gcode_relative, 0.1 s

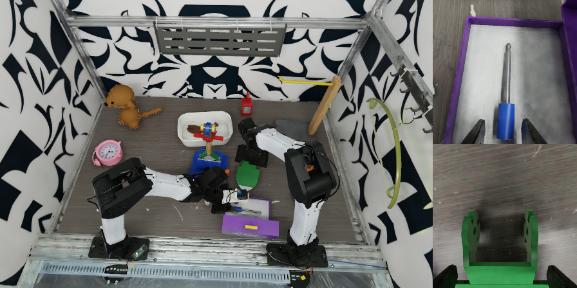R 345 -159 49, 16 -2 -99, -18 -98 -1, 79. L 161 -96 34, -6 -70 -71, -100 9 0, 36. Camera -169 -36 925, 56 2 -82, 4 -100 0

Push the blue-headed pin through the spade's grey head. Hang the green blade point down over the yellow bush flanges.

T1 G91 G1 X-0.2 Y0.5 Z-0.5 A0.0 B0.0 C0.0 S80.5
T2 G91 G1 X-0.4 Y0.0 Z-0.4 A0.0 B0.0 C0.0 S36.2
